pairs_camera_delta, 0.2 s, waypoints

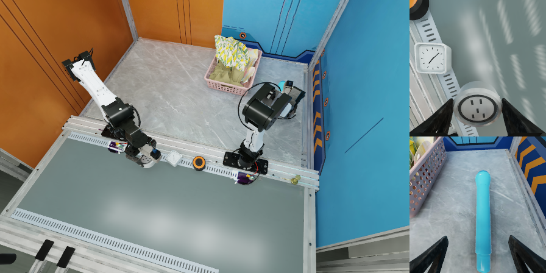R 380 -172 1084, 18 -33 93, 97 22 -11, 90. L -242 93 907, 24 70 67, -55 67 -50, 71. Camera 888, 0 -54 -84

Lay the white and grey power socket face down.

R: position x=-50 y=-25 z=-20 rotation rx=+1.6 ry=-12.0 rz=+4.7 grip=+1 | L: position x=+50 y=-36 z=-1 rotation rx=-6.6 ry=+6.7 rz=-9.9 grip=-40
